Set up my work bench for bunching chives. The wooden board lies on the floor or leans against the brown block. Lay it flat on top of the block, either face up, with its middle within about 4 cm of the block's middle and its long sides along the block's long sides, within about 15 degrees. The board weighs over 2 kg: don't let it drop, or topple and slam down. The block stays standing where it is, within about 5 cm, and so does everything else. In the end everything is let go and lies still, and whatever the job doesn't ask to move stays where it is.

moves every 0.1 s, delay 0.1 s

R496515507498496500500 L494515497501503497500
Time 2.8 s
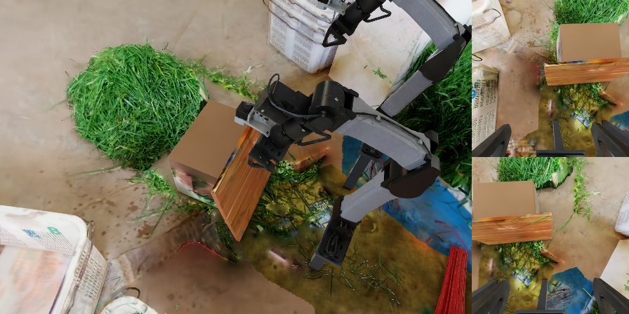C556 R575665482456586524548500588092 L514666371457587524548499588092

R492529514495493500500 L489529494502505493500
R485552524492487501500 L481552491506510490500
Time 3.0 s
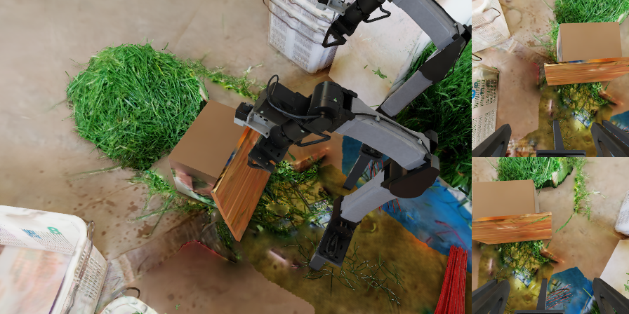C556 R575669484458588522548501588092 L513669369460589523547498588092

R477564529490481505500 L475565493510515489500
R472571530490478509500 L474573495514518492500
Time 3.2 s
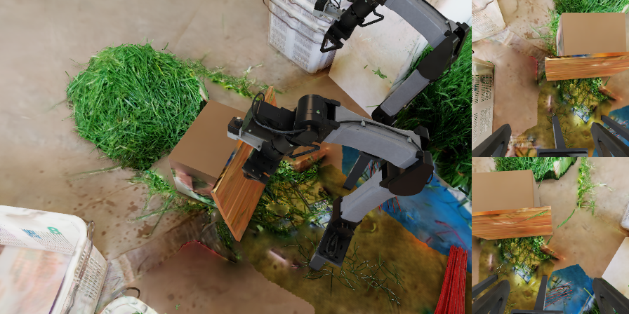C556 R575681489460591514544506589092 L510681365470592526549492587092

R469570529491476514500 L473571500518519496500
R469566527494476518500 L475568502521519502500
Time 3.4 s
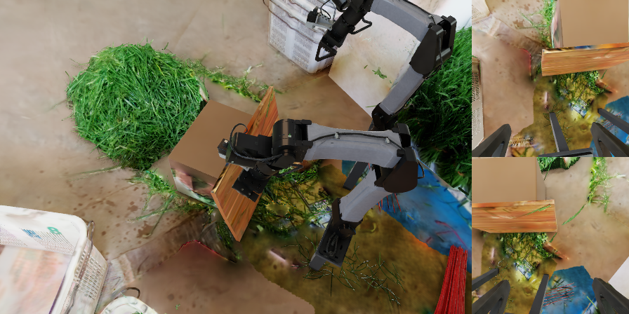C556 R572695493458591502537515592092 L507695363479592533552482583092

R470565525495476521500 L474566503522518506500
R472565522496478523500 L476566504523516509500
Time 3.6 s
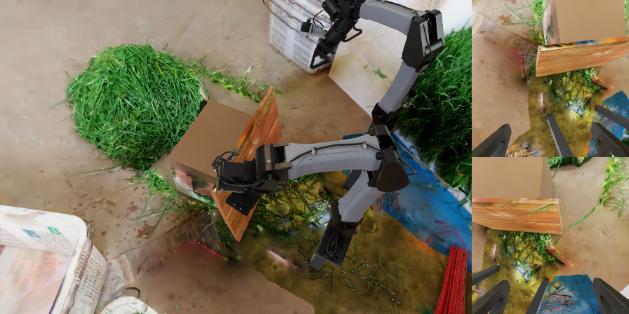C556 R570708498454588493528522593092 L504708361484589543556473578092

R473566520497479524500 L476566504523515511500
R476566517497481525500 L478566504523514514500
